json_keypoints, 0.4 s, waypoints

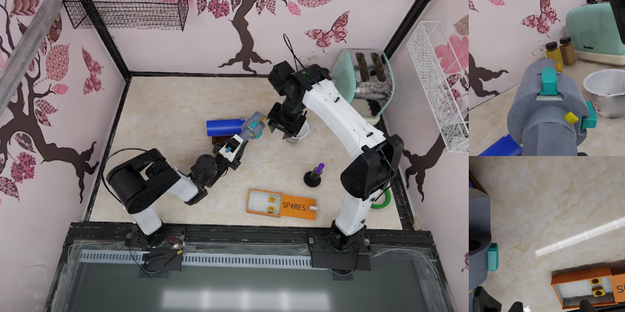R 304 -97 204, 3 14 -99, -46 -88 -14, 36. L 303 23 152, 81 -59 -2, -58 -78 -25, 34. Camera -130 20 875, 46 3 -89, 3 -100 -2
{"right": {"points": [300.7, -114.6, 323.1, 317.5, -72.8, 208.4, 291.4, -122.1, 200.4]}, "left": {"points": [205.9, 94.3, 154.2, 287.0, 2.3, 145.6, 318.1, 44.2, 159.0]}}

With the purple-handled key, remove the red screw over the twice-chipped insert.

{"right": {"points": [236.4, -240.0, 277.4, 236.0, -211.1, 157.6, 233.9, -266.8, 157.2]}, "left": {"points": [205.9, 94.3, 154.5, 296.8, 15.5, 149.8, 308.3, 31.1, 154.8]}}
